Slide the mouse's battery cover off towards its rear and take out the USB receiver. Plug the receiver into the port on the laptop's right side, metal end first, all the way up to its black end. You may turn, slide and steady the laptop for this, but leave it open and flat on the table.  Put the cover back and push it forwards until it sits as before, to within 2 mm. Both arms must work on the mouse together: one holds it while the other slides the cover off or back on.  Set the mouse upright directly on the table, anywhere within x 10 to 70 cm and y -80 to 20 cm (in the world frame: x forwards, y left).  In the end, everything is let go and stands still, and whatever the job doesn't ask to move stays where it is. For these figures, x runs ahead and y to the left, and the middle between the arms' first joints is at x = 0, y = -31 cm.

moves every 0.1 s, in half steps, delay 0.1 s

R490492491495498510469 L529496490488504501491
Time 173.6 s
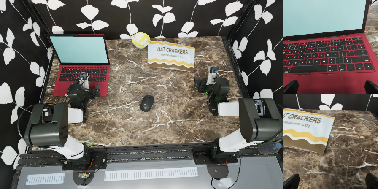C563 R585696381496539592600499504095 L428700371495539592599511501095

R481486485493494520469 L557494479478506503491
R477478481491494526483 L573486476474508503494
R469470478492490532500 L571482476470506504500
R465474476488490533500 L566496472462502504500
R467478478488490533500 L562506465458502506500
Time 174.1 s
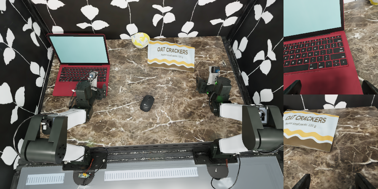C563 R582693378490542590599509507065 L442697368503549587599512490087

R467476478486490535500 L562508459456500506500
R467472480486490535500 L561506455456500506500
R467466482488490535500 L558502457460500506500
R467464482490490535500 L558498457460500506500
R465464480490490535500 L560496457460500508500
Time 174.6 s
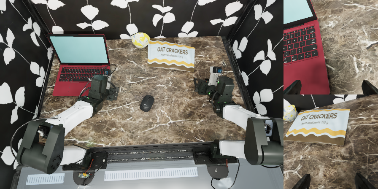C563 R576690372476546585595530510065 L460695362507569572597512479087

R467466480490490534500 L558498459462500508500
R467462482490490535500 L559504455459500510500
R465458482490490535500 L559508451457500510500
R467460482490490535500 L557504455459500510500
R465458480490490535500 L559504455459500510500
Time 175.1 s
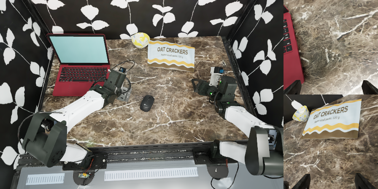C563 R571687368464547581588547511065 L475693356509582556595509471087

R465456480490488535500 L559506453457500510500
R467456480490490534500 L559508453459502510500
R467454480492490534500 L561520451458504508500
R467456480492490536500 L561530449458504508500
R469456480492490534500 L559534451460504508500
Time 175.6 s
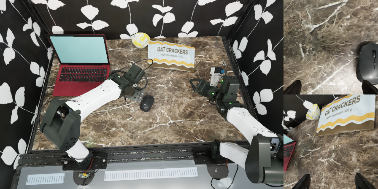C563 R566683364452545575576564511065 L490693351508592538593506465087

R475462487495492526500 L538526460468502506500
R484468493497494518500 L530522464472500504500
R490472499501496510500 L526516469476500505500
R494474502504496506500 L530516474478500505500
R496474504506496504500 L528518473480502505500
